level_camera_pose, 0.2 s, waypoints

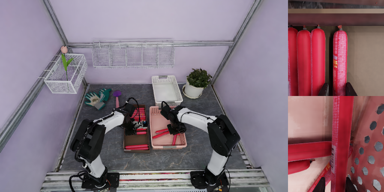R 220 836 376, 24 97 3, 94 -24 24, 28. L -59 845 384, 33 94 2, 7 0 -100, 25. Camera 870, 0 77 64, 100 0 0
R555709344524597503594476524028 L485711346533594502507500400025

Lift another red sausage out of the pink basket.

R555710345525597502594475523010 L485706345533594501508498400024
